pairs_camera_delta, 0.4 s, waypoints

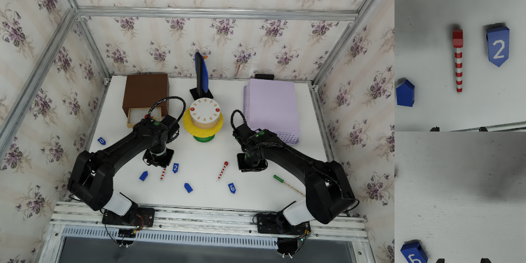R 207 155 926, 2 51 86, 100 -5 1, 26. L -147 136 913, -3 59 80, 96 25 -14, 28. Camera 950, -1 -50 -86

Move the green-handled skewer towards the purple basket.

R: position x=+129 y=+22 z=-27 rotation rx=-0.4 ry=-20.7 rz=-34.3 grip=-1 | L: position x=+0 y=+0 z=+0 grip=-1
